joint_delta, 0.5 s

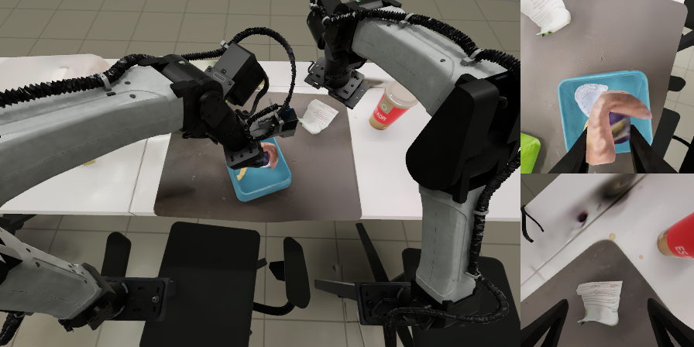R joints 21 135 125 -68 21 59, 491 -185 90, 29 -27 -92, -64 -77 2, 94. L joints -39 105 82 -49 14 33, 293 19 111, 8 -39 -92, -97 -26 2, 42. Camera 59 8 546, 40 0 -92, 2 -100 1

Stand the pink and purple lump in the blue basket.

R500500500500500500501 L485494450557483469495
